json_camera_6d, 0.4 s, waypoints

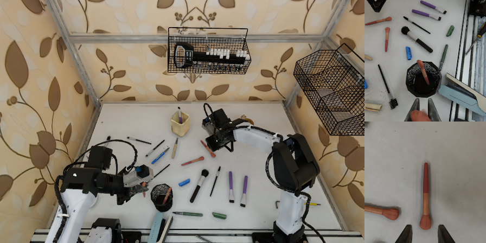R 142 111 942, -20 35 91, 85 -41 34, 30. L -128 227 676, 71 31 63, 24 74 -63, 11. Camera 857, -1 -66 -75
{"right": {"position": [0.142, 0.111, 0.942], "rotation": [-0.495, -0.841, 0.218, 0.845, -0.409, 0.343], "gripper": 0.030}, "left": {"position": [-0.128, 0.227, 0.676], "rotation": [0.660, -0.597, -0.457, 0.237, 0.742, -0.627], "gripper": 0.011}}

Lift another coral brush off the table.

{"right": {"position": [0.113, 0.097, 1.002], "rotation": [-0.483, -0.855, 0.192, 0.849, -0.403, 0.341], "gripper": 0.030}, "left": {"position": [-0.099, 0.205, 0.686], "rotation": [0.645, -0.629, -0.433, 0.316, 0.736, -0.599], "gripper": 0.000}}
